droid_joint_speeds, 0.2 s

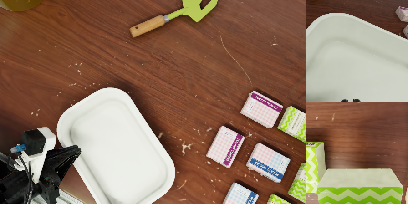R joints -1 110 79 -52 0 -3, 384 -308 55, 11 0 -99, 3 -100 0, 41. L joints -99 45 11 -30 -61 -82, 123 144 79, 83 -35 -44, -21 -92 32, 4. Camera 157 -6 760, 18 10 -98, 49 -87 0

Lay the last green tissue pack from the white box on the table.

[-0.07, 0.15, -0.11, 0.27, 0.00, 0.01, 0.71, 0.00, 0.01, 0.00, 0.00, 0.00, -0.02, 0.96]
